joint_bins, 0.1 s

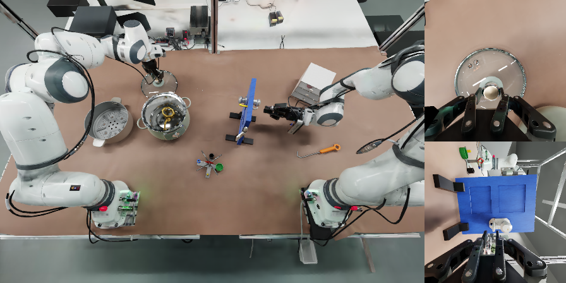R joints -7 28 6 -144 100 93 98, 422 -264 144, 20 98 0, 1 0 100, 22. L joints -3 44 -13 -86 11 130 9, 691 374 67, -1 -2 -100, -48 -88 2, 48. Camera -51 22 935, 35 1 -94, 0 -100 -1

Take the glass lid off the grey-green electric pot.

128 128 128 128 128 128 128 64 127 128 129 128 127 128 128 23
